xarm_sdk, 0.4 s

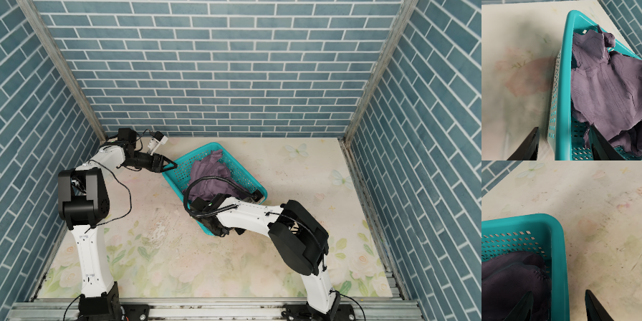R 300 -95 100, 60 -50 -63, -76 -62 -22, 52. L 500 204 104, 26 -79 -55, -62 -57 54, 51. Camera -134 -60 880, 65 -1 -76, 0 -100 1
right.set_servo_cartesian([300.0, -95.2, 100.1, -160.4, -48.4, -65.7])
right.set_gripper_position(464)
left.set_servo_cartesian([499.7, 203.8, 103.9, 135.8, -39.7, -15.4])
left.set_gripper_position(459)

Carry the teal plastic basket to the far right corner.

right.set_servo_cartesian([300.3, -95.0, 100.1, -160.4, -48.4, -65.7])
right.set_gripper_position(86)
left.set_servo_cartesian([499.6, 203.6, 102.6, 135.6, -39.3, -15.3])
left.set_gripper_position(87)
